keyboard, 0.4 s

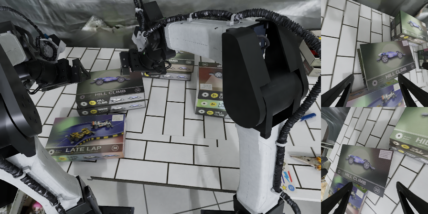R -83 426 506, -48 80 36, 86 34 38, 94. L -275 425 472, 31 76 58, 94 -34 -6, 94. Camera 558, -1 77 64, 100 1 0

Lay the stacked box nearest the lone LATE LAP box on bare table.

R> d2 f25 w1 L> d1 f25
